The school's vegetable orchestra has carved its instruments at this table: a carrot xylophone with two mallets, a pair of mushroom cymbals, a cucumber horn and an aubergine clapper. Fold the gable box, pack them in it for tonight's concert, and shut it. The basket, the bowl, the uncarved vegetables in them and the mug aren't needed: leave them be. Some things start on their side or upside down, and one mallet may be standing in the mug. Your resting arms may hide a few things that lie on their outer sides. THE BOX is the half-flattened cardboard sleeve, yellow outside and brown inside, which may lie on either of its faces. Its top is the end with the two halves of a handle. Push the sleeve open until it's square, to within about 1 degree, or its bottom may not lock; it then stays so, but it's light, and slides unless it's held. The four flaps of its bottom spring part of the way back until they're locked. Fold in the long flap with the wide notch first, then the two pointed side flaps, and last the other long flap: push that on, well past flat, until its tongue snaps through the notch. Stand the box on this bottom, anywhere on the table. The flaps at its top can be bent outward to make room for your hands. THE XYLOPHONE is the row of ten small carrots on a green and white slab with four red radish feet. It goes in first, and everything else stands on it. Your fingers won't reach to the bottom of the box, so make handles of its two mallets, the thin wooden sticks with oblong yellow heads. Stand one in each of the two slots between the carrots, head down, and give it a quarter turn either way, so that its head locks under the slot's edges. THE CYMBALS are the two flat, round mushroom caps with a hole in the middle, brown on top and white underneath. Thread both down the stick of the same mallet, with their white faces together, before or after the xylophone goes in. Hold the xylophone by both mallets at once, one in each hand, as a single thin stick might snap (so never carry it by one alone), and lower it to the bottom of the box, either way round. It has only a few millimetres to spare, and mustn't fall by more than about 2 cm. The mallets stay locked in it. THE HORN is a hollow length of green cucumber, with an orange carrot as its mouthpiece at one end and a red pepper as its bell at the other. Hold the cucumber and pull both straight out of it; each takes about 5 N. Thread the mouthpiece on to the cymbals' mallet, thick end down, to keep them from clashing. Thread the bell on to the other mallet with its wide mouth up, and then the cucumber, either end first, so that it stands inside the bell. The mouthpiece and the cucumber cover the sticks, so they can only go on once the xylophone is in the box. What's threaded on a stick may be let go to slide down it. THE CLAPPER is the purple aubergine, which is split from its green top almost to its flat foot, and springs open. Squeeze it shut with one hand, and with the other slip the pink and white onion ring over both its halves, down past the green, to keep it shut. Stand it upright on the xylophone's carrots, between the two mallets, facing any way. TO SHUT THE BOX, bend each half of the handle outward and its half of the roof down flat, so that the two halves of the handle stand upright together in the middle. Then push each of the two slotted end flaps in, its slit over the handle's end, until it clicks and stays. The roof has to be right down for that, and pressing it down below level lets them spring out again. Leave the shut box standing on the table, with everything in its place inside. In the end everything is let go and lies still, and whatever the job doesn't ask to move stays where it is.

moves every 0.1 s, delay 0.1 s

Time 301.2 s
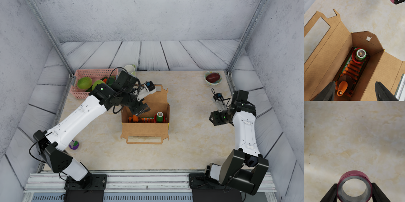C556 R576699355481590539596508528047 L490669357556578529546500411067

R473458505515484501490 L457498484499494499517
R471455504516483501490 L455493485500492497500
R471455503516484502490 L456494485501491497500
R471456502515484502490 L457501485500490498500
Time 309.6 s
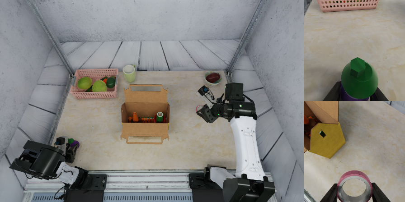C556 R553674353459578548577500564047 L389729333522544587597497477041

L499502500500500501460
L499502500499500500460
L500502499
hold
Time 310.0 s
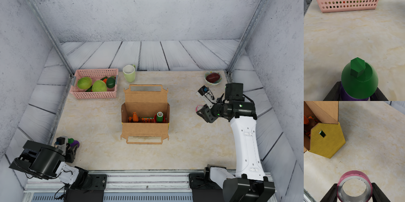C556 R553674353459578548577500564047 L389729334523543587597497476041

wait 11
L499495501491501503490
L500489503483501505490
L501485504477501507490
L502483504476499505490
L504490503475497502490
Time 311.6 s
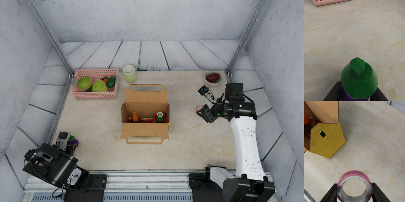C556 R553674353459578548577500564047 L389726335521560577596504471041

L506496502474497501490
L507500502475497503490
L505500502475497505490
L503498503476497507490
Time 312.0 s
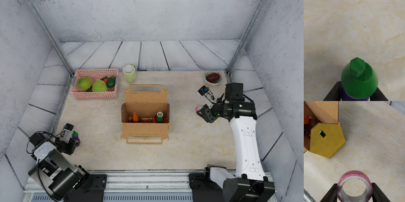C556 R553674353459578548577500564047 L392726337520580556594500466041

L501497504477497508490
L501498504477496508490
L502499504477497508490
L502499504477497509490
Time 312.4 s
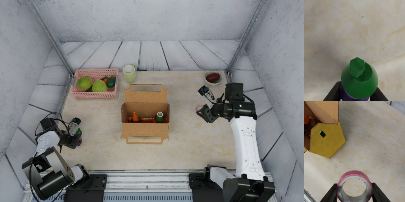C556 R553674353459578548577500564047 L394727338513593535593501463041

L502498504477497509490
L503497503477497509490
L504497502476498509490
L504497501476498509490
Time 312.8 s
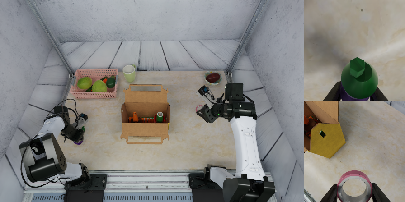C556 R553674353459578548577500564047 L396728341502600506591501459041

L505497499476498509490
L505497497477498509490
L505498495477498508490
L504501492480498507490
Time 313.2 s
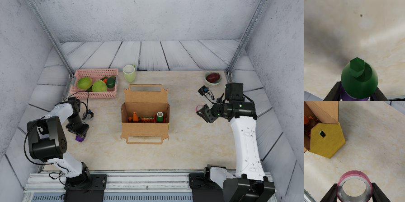C556 R553674353459578548577500564047 L397729345491598483590500456041

L502504491483498506490
L502505489486498505490
L501505491488498504490
L501506491490498503490
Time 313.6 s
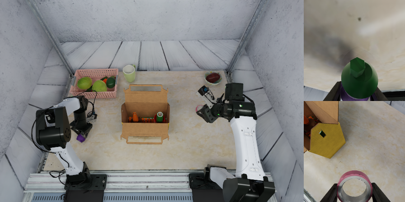C556 R553674353459578548577500564047 L398731345483593468589500455041

L501505491493497501490
L501505491495497500490
L502505491496497499514
L502505491496497499512
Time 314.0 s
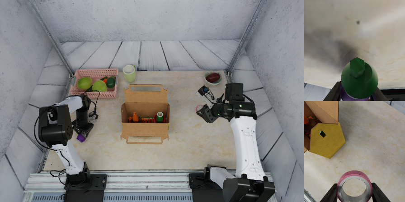C556 R553674353459578548577500564047 L398731345480591465589501454041

L502505491496497499512
L503503492497497498500
L503501493498497498500
L503500495498498498500
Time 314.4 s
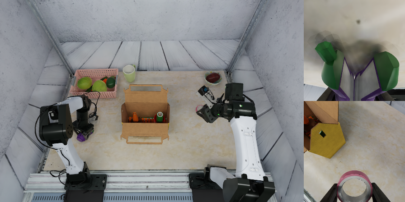C556 R553674353459578548577500564047 L398733344480590462589501455052

L502500495498498498516
L502500496498499498516
L501499497499499499509
L501499498
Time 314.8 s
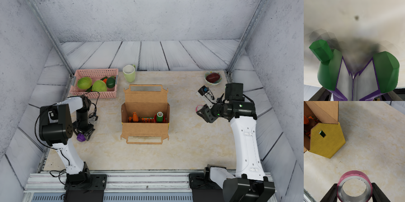C556 R553674353459578548577500564047 L398733343481590461590500456068

hold
hold
L500500500507501496500
L500500501515502492500
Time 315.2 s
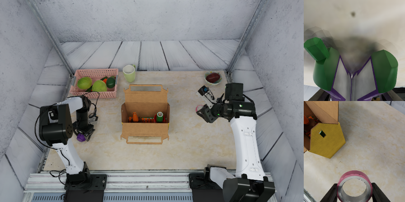C556 R553674353459578548577500564047 L398733342482590461590499457068

L499498504522503489500
L499494514529504488500
L500495520531505488500
L501498521531506487500
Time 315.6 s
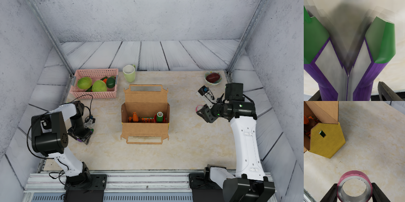C556 R553674353459578548577500564047 L398733337492596473591496458068

L502498522532506487500
L502497523533507487500
L501495524534507488500
L501493525534508488500
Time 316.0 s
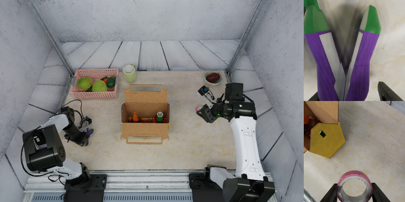C556 R553674353459578548577500564047 L398734336506600497590493458068

L501492525534508489500
L501490525534508489500
L501489525535508489500
L501488525536508490500
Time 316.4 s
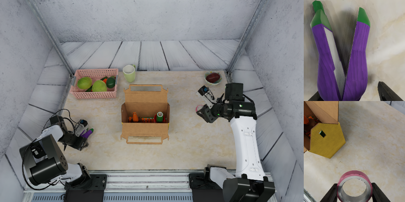C556 R553674353459578548577500564047 L399734336518597518590491456068

L501489525529508494500
L500489524522508499500
L499489522516508502500
L498491519512506502500
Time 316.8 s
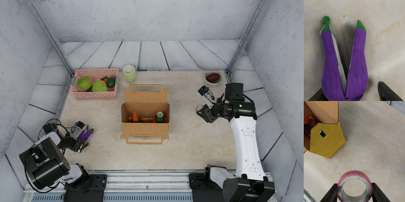C556 R553674353459578548577500564047 L399734338529588537588491453068

L498492516510505502460
L497493514509504502460
L498493513509503502460
L497492513508503502460
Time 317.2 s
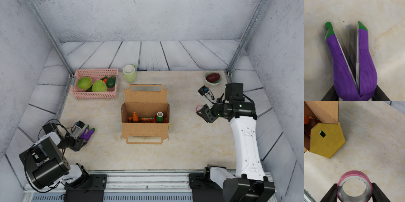C556 R553674353459578548577500564047 L400734339530587539587492451044

L497493512507502502460
L498494509506502502460
L498495507504501502490
L498496504503501501490
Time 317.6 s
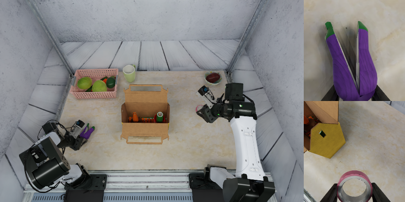C556 R553674353459578548577500564047 L399733342530585543586495449045

L499497502
L500498501
hold
hold
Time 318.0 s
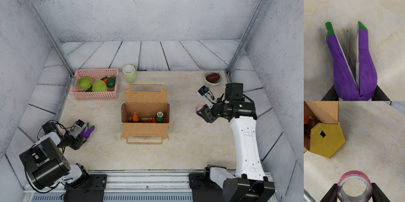C556 R553674353459578548577500564047 L399732342530584545585497448045

hold
hold
L499500500499499500531
L499500500499499500531
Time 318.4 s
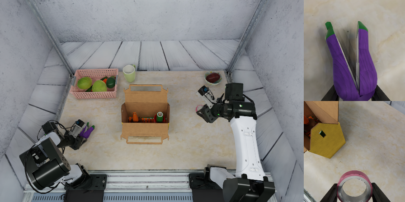C556 R553674353459578548577500564047 L399732342530584545585497448046

L499500500499499500527
hold
hold
hold
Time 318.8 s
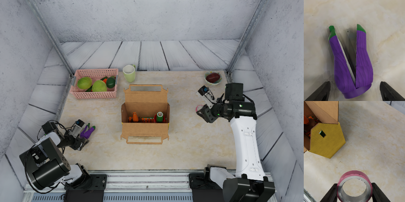C556 R553674353459578548577500564047 L399732342530584545585497448074

L502500504499494500500
L504500507499490500500
L504500508499488501500
L502503504499490501500
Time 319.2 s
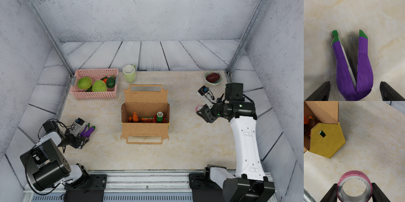C556 R553674353459578548577500564047 L400731345528584547588497452074

L501506501498489501500
L501507501497488501500
L502506503498488501500
L501506504498487502500
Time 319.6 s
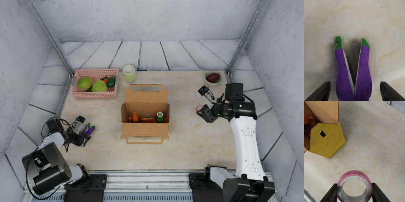C556 R553674353459578548577500564047 L402730347525584549592497460074

L498506502498489502500
L497506500498492502500
L495506498499495502500
L496506497499497502500
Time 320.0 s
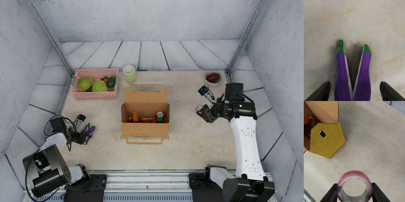C556 R553674353459578548577500564047 L402730349521584550594496467074

L497506496499498502500
L497507496499498502460
L498506497499499502460
L498503498499499502460
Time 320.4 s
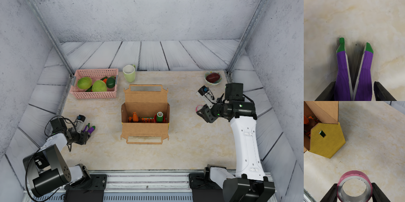C556 R553674353459578548577500564047 L402731348519584550595497469048

L499502499499500501460
L498502499499500501460
L499502499499500501460
L499502499
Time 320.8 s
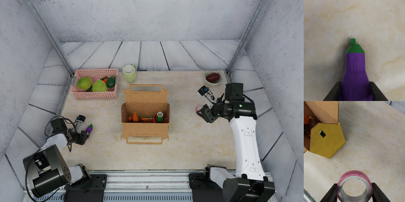C556 R553674353459578548577500564047 L402731348519584550595497469041

L499502499
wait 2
L500486499
L501471499501500501490
L502458499
L511450503507503499490
L521450502510506498490
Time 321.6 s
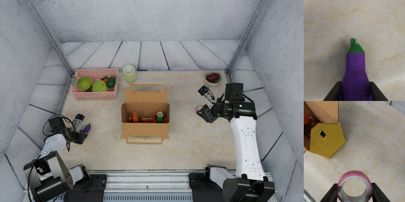C556 R553674353459578548577500564047 L401727347515585550596500471041

L526459498509506496490
L531460497511507495490
L534458500514508494490
L533459501515509493490
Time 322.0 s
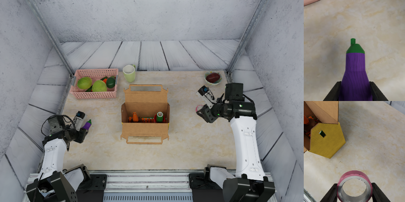C556 R553674353459578548577500564047 L406714347515580558594507466041

L535458501516510492490
L536458500516510492490
L535461500515510492490
R486495499500497502490 L533461500515510491490
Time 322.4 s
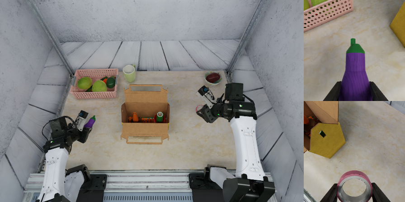C556 R553674353459578548577500564047 L413705347521571567591511460041

R471490499499493504490 L531462500514510491490
R459485498499490506490 L533460500515511491490
R468485500499493505490 L526466501512509493490
R469484500499494506490 L525464501514509493490
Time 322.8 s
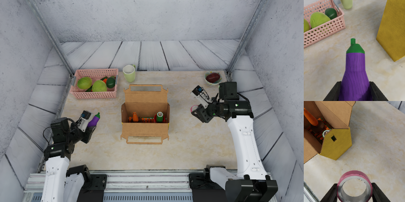C556 R545672352454577544571502570047 L422696346530560574588513454041

R465484500498493506490 L526461502515510492490
R456481499497490507490 L531455502518512492490
R466484500498492506490 L525461502515510493490
R467485499497493506490 L526463502515510492490
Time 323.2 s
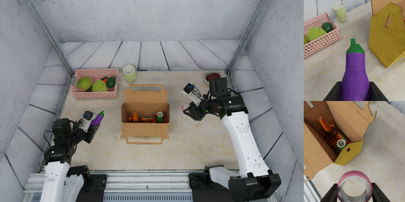C556 R535668352447576539565506576047 L429690346538552577584515448041

R463485497496492507490 L528463501516510492490
R454481497496489508490 L533461500518512491490
R465485498497492507490 L525469500514509493490
R466485498496493506490 L522472501513508492490
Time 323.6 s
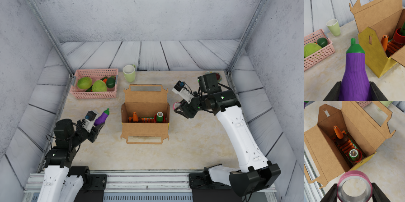C556 R524665351440574531557511582047 L437684345548541577580516442041

R463484497496492506490 L524472500514508492490
R454480497496489507490 L529471499516510491490
R465485497496491506490 L522472499514508492490
R466486497495492506490 L520470501514507491490
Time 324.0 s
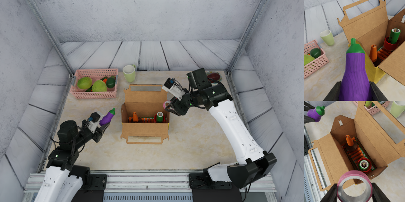C556 R513660351435572524549516586047 L444682345557533575575517436041

R463485496495491506490 L523468500515508490490
R454481494495488506490 L528467498516510488490
R464486495495490505490 L522471498513508490490
R465487494494491505490 L520469500513507489490
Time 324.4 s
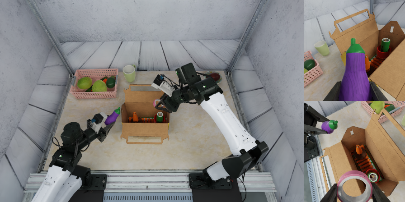C556 R502656351430570515539520590047 L451679344564523573571517432041

R464487493493490504490 L522468500513508489490
R457484492494488505490 L525469498513510488490
R465488493494490504490 L520471497512509489490
R472492492493492503490 L517470497512508489490
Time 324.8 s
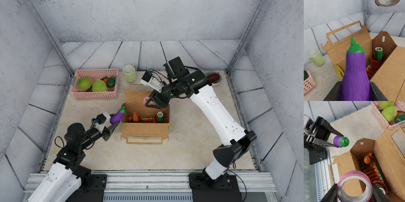C556 R491652351427568506530524592047 L457676344571514569568516428041

R476492492494493503490 L515469496512508490490
R475491492495493503490 L516471495511508491490
R477493492495493502490 L514474494510508491490
R481495493495494502490 L513475493509507492490
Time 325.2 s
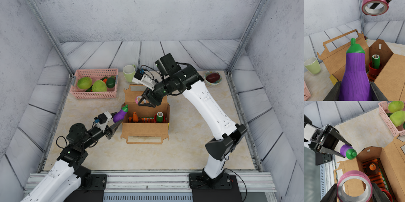C556 R484649350425566500524528593047 L461673345574506567565516426041

R484497493495495501490 L510477494508507493490
R486498493495495501490 L509477494508506494490
R486497493495495501490 L508479494507506494490
R486498494495495501490 L509481493507506494490
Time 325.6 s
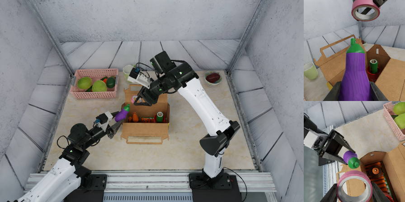C556 R481648350425566496521529593047 L463672345576501565564516425041

R486499493495495501490 L509482493507506494490
R489500493496496501490 L508483493506506495490
R491501493497497501490 L505482494506505496490
R494501494497497501490 L504482494505504496490
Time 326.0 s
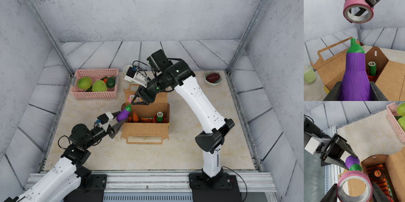C556 R478647350425565493518531593047 L465671345577499563563516424041

R494501495497497501490 L504483494505504496490
R494501495498498501490 L504483494505504497490
R494500496498498501490 L503484494505504497490
R494500497 L503485495504504497490
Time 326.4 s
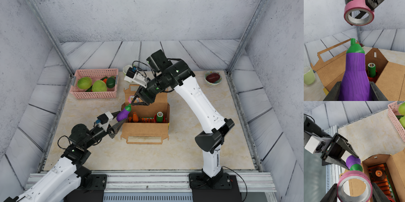C556 R478647349425565492518532593047 L465670344578497563562516423041

R495501499 L502487496504503498490
R498501499 L501490498503502498490
L500492499
L500494500
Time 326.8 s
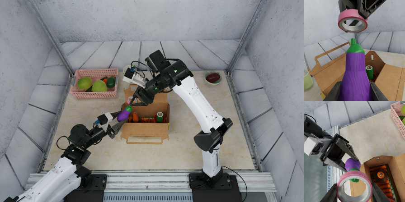C556 R477647349424565490516534593047 L466668343580494560560517422041

L500496500
L499497501
hold
hold
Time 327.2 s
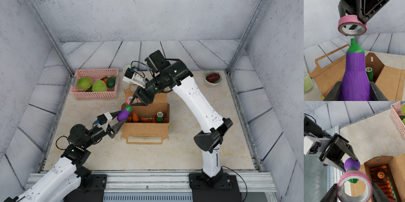C556 R477647349424564490516534593047 L466667343580493559559517421041

hold
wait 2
R498505497499499500490
R496510494498499501490
R493511493
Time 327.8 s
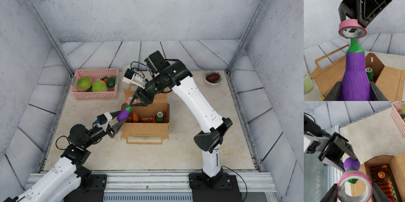C556 R476650348425565488516535592047 L466667343580492559559517421041

R492505493501499503490
R490497495504500505490
R491499496504500504490
R491502497504501504490
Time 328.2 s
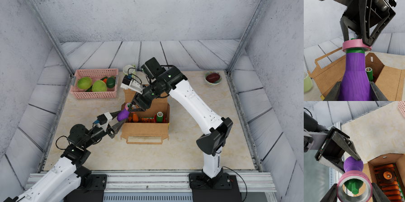C556 R474655346426565485515538591047 L466667343580493559559517421041

R491505498503501502490
R491506499503501502490
R491505499504501502490
R492505500504502502490
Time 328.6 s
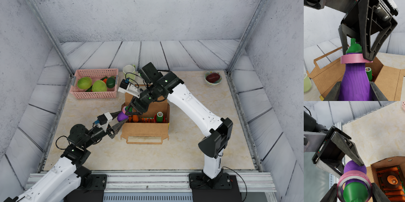C556 R471660344425564483514539591047 L466667342581493558558517421041

R493503500505502502490
R496500501505502502490
R498497501504502501490
R500496501503502500490
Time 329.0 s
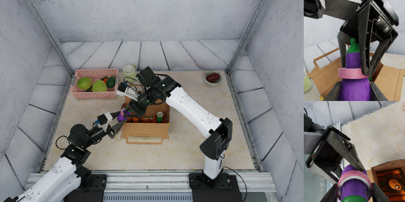C556 R468662343424563485514538591047 L466667342581493558558517421041

R501495501503501500490
R501495500
R501495500503501500514
R501495500502501500509
